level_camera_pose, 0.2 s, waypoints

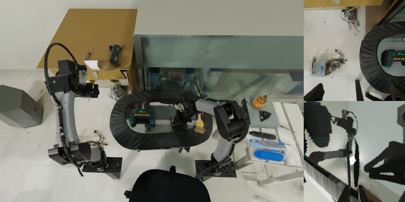R 131 953 445, -54 83 -11, 83 55 9, 14. L -322 665 477, 2 88 47, 100 -1 -2, 93. Camera 977, -1 84 54, 100 2 0
R533738361446583489583555509014 L420666369502588547600499498093

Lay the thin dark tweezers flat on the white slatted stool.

R530736361477597494596524513034
